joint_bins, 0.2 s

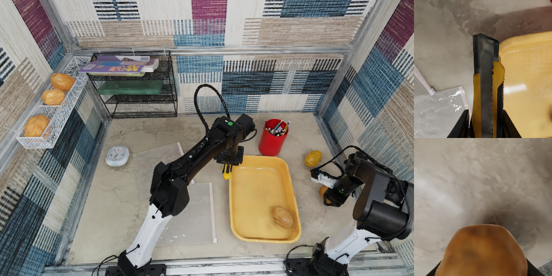R joints -32 95 54 -46 -3 -73, 245 -443 24, 6 2 -100, 66 -75 3, 57. L joints -46 133 136 -83 -6 -32, 353 -29 147, 19 -6 -98, -22 -98 2, 34. Camera -133 73 885, 64 -3 -77, -4 -100 0

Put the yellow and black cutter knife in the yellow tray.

128 130 125 133 128 128 81 128 127 127 128 127 128 0
